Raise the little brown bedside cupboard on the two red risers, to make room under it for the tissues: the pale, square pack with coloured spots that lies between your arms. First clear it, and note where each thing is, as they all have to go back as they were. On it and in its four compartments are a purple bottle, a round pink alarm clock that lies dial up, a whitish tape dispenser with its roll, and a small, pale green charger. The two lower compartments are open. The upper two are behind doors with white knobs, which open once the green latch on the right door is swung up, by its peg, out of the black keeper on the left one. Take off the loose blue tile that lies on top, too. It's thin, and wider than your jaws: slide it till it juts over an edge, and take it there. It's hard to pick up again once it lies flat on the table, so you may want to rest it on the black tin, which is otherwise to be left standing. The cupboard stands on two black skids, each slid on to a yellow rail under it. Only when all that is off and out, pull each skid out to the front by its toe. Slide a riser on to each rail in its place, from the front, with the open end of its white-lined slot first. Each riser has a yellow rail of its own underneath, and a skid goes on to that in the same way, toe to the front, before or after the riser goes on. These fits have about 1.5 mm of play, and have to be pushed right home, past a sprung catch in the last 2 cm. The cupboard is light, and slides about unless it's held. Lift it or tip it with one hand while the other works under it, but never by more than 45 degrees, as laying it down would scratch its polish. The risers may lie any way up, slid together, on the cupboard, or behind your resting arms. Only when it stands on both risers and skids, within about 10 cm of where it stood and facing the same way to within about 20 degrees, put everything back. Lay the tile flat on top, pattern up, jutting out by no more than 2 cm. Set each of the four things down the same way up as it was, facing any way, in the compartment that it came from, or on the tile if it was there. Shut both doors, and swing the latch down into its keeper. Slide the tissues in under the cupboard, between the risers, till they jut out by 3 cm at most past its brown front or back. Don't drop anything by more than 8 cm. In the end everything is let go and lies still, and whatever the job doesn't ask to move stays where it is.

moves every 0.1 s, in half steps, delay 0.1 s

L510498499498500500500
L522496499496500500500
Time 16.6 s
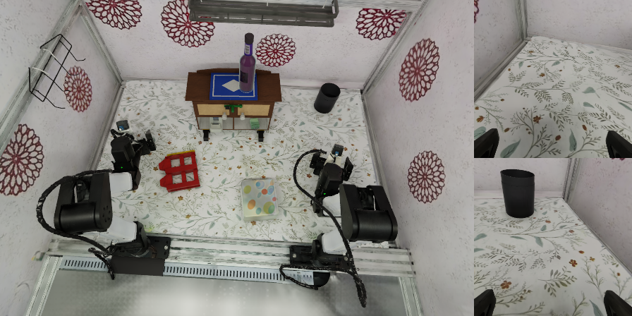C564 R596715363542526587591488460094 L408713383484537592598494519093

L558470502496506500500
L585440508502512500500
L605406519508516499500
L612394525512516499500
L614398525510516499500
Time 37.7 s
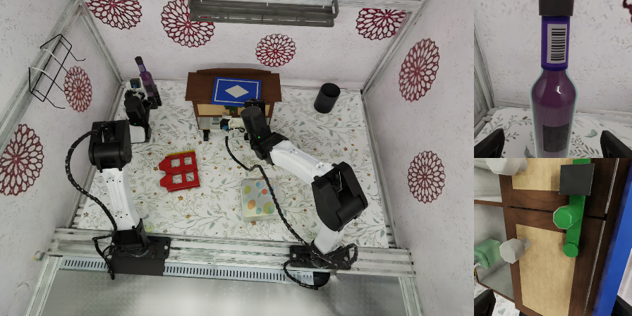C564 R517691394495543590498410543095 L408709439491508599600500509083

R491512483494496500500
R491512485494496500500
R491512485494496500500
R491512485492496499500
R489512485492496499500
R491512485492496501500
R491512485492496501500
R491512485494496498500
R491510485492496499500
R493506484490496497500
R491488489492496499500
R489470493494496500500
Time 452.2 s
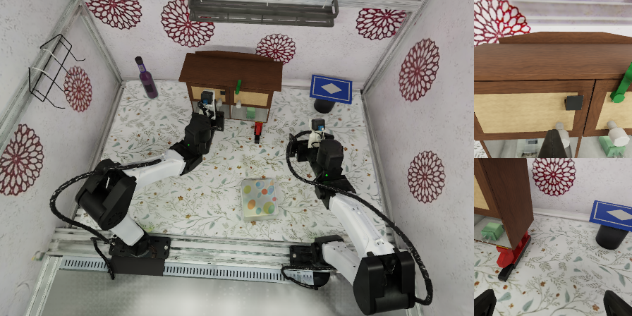C564 R561686367488534593599499513094 L484675393518509598598500482000

hold
hold
hold
hold
R494490506504506498500 L474502504502498500540
R487480513508512495500 L450504505504500498540
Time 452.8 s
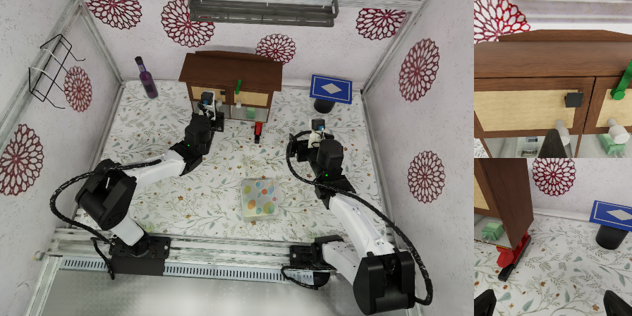C564 R561686367488534593599499513094 L484676392518510598598501482007

R450462525514514493500 L406510510506496498540
R422444535520516493500 L375510518508494497540
R395432543524514492500 L361510523510494497538
R389428543526516492500 L365510523512496497519
R387428544526516492460 L378516536512498499500
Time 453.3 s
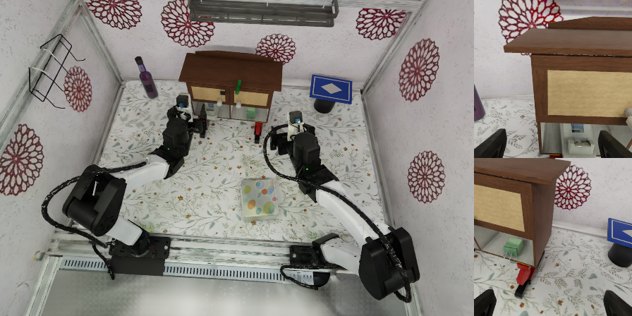C564 R542679373488529595599492515094 L461681394509511599600499491081

R387430544526516492460 L387520548512500501500
R387430544524514492466 L403530573512500501500
R382432542524512492486 L412554590506502504500
R402446532520508495493 L421564605502502506500
R421462523514506495500 L421550615506502504500
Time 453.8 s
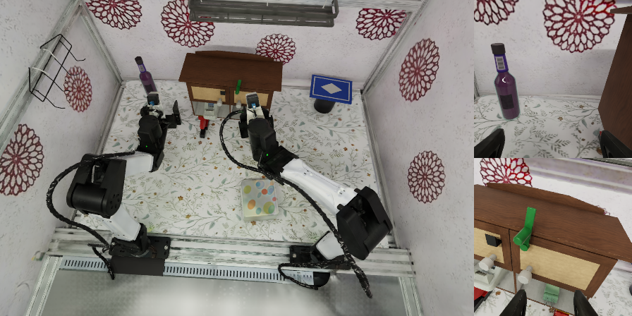C564 R516668381489517598598487513042 L437690403501509600600498500083

R465482512508506495500 L422538617510500503500
R490490507504508498500 L418546618508500503500
R504500500502506498500 L413552614506498504500
R504502500502506498500 L409556614506496504500
L426546593506498506500
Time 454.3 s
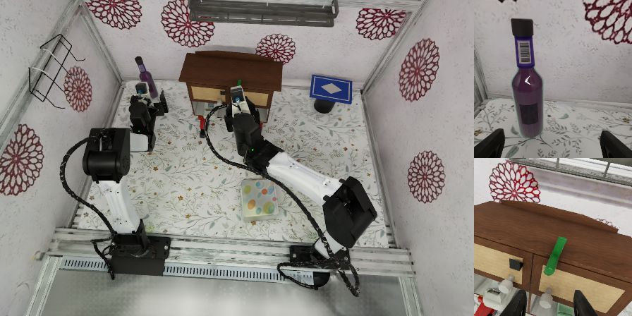C564 R506663384490511599598485512042 L417704428494510599600498506083

L443540574504500506500
L471526542
R498506498 L487516523502504504500
R498504498 L495516510
L497518508
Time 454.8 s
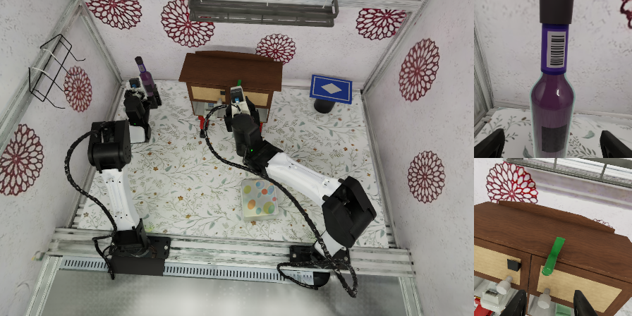C564 R506663384492510599598484510042 L408708439491507599600498509083

L497518508
L495518508
L494514506
L494506504
L496496502
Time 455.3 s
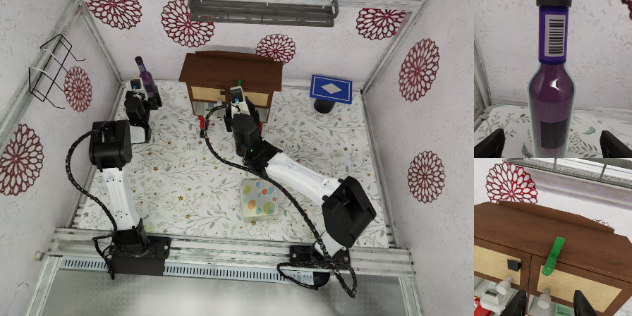C564 R506663384492510599598484509042 L408711439493509599600499507083

L498492502
L500494502
hold
hold
hold
